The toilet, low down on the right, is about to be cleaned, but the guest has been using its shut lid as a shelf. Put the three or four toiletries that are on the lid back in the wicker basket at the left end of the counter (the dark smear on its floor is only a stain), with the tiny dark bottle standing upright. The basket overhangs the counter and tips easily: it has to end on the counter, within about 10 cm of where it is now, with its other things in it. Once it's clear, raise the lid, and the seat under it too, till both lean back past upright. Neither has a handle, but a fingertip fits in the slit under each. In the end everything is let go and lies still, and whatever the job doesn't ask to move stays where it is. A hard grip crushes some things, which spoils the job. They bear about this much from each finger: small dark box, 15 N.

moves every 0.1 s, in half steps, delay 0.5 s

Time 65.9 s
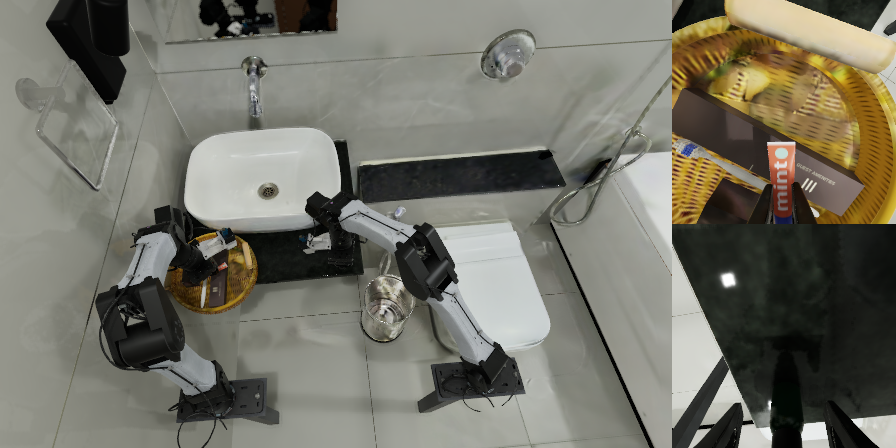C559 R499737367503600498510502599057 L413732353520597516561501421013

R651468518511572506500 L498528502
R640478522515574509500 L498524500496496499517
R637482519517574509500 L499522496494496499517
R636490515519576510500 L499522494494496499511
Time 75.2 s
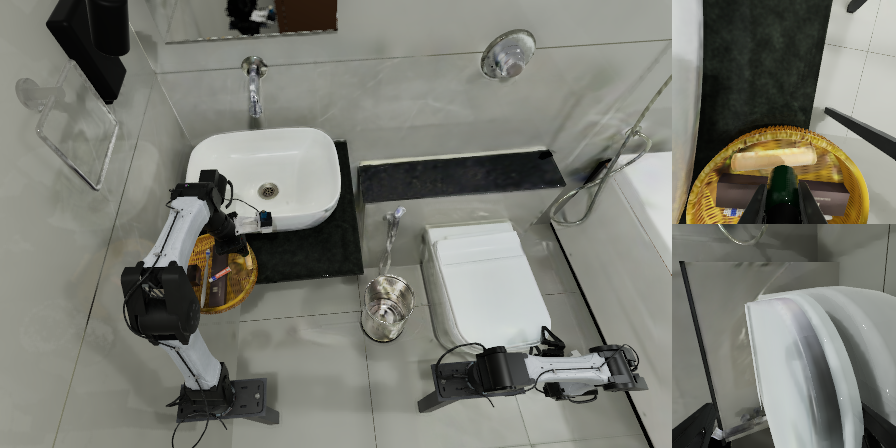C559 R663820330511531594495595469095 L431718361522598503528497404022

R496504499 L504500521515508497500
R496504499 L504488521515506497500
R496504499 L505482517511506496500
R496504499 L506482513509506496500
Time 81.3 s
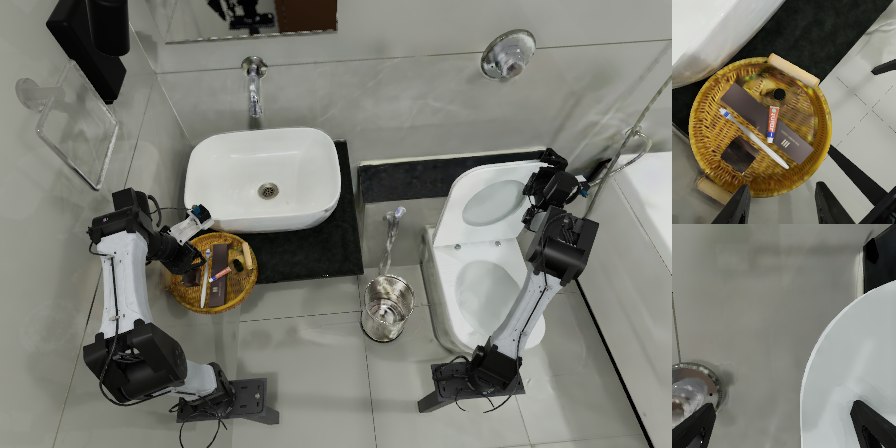C559 R650716435526511596497599489095 L413698348524593526575499434045

R536588523482528507500
R537592517482528507500
R538594515480528507500
R540594501480526507500
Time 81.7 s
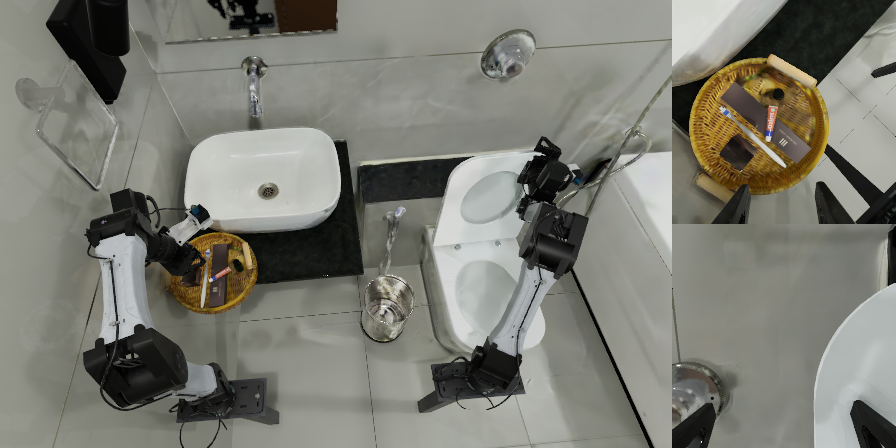C559 R648714445526507596498600493095 L414697347524593528576500435045

R542592492480526509500
R536586468480526509500
R531580453482526507500
R521576429482524507500
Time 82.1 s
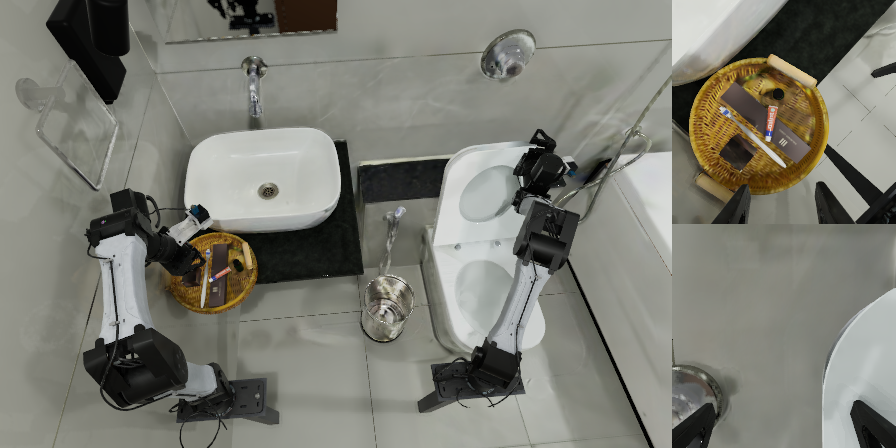C559 R647714451527506596498600494095 L414697347524593528576500435045

R514546415487524504500
R513496409496524499500
R514460411505524495500
R517458418507524493500
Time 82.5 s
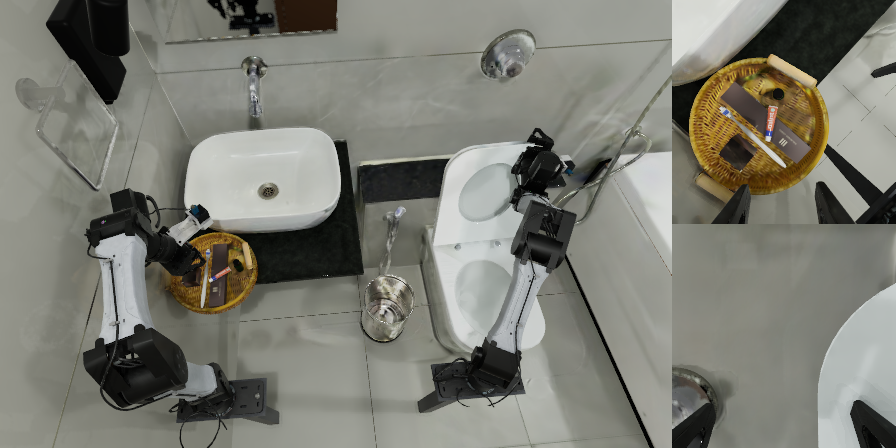C559 R646722449527512596495599489095 L414697347524593528576500435045

R520476424505524495500
R524498435501524496500
R527510442496524497500
R532512457496524497500
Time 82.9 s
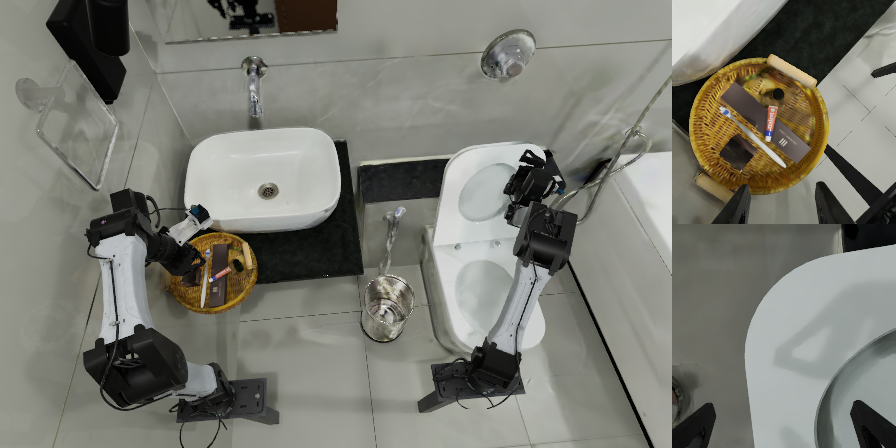C559 R641726439527518595493598484095 L414697347524593528576500435045

R536508468496524497500
R539508475496524497500
R539512475496524499500
R539514475494524499500
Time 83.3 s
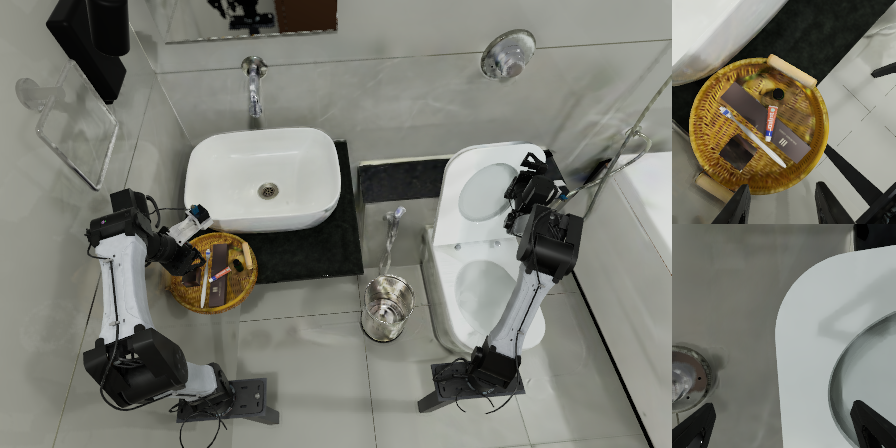C559 R638721431527514595494599487095 L414697347524593528576500435045

R539516475494524499500
R537514478494522499500
R534510482496520499500
R527506487498516500500
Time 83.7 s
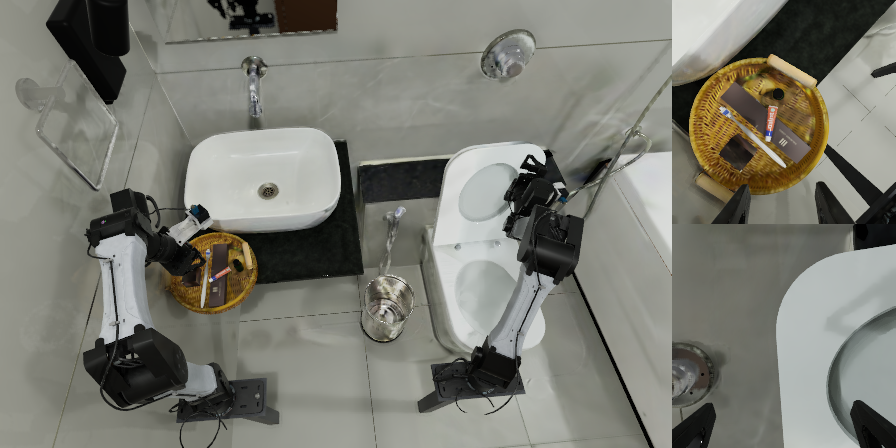C559 R637720430527513595495599488095 L414697347524593528576500435045

R520504491498510500500
R511502496498506500500
R504502499
hold
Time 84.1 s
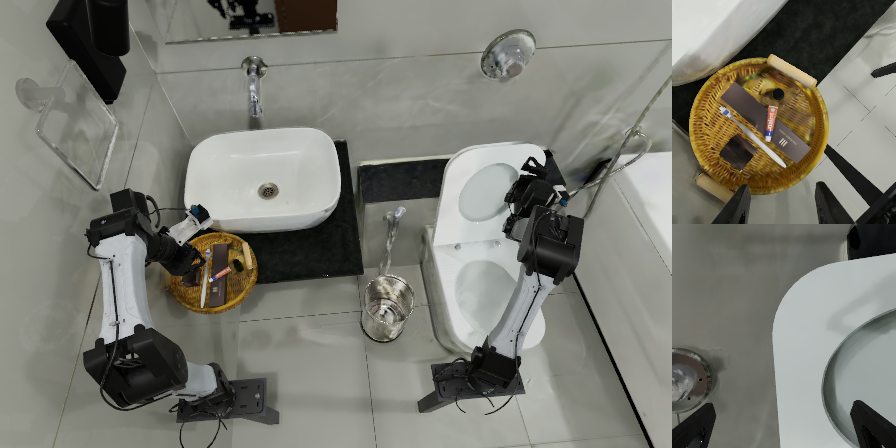C559 R640722428533514593494599487095 L414697347524593528576500435045

hold
R496502501
R496502501
R496502501
